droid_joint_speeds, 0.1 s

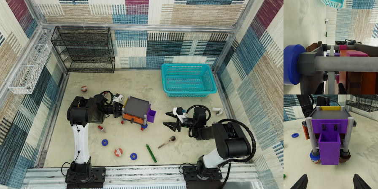R joints 4 87 17 46 -65 -20, 270 -131 111, 32 93 -18, 94 -33 -6, 64. L joints -7 128 48 66 85 -77, 348 91 76, -4 -100 -2, 3 -3 100, 19. Camera -168 33 982, 57 -3 -82, -2 -100 1

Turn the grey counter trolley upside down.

[0.00, 0.00, 0.00, 0.00, 0.00, 0.00, 0.31, 0.00, 0.03, 0.08, -0.21, 0.08, 0.14, 1.00]
